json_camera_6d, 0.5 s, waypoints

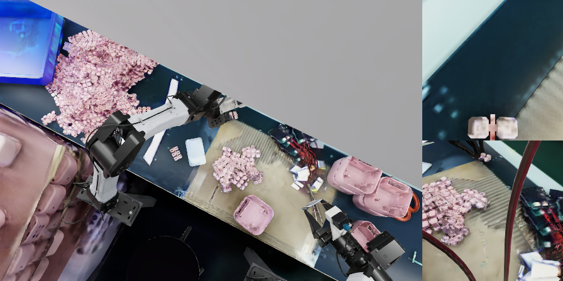R 296 193 836, -48 -68 55, 86 -50 11, 53. L 59 -88 1025, 57 9 81, 22 94 -26, 28. Camera 1014, 0 -21 -98
{"right": {"position": [0.296, 0.193, 0.836], "rotation": [-0.202, -0.528, -0.825, 0.856, -0.505, 0.114], "gripper": 0.053}, "left": {"position": [0.059, -0.088, 1.025], "rotation": [0.788, -0.331, -0.519, 0.220, 0.939, -0.264], "gripper": 0.028}}

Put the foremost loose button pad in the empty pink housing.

{"right": {"position": [0.296, 0.193, 0.836], "rotation": [-0.201, -0.528, -0.825, 0.856, -0.505, 0.114], "gripper": 0.050}, "left": {"position": [0.079, -0.033, 0.937], "rotation": [0.776, -0.528, -0.343, 0.447, 0.846, -0.290], "gripper": 0.023}}
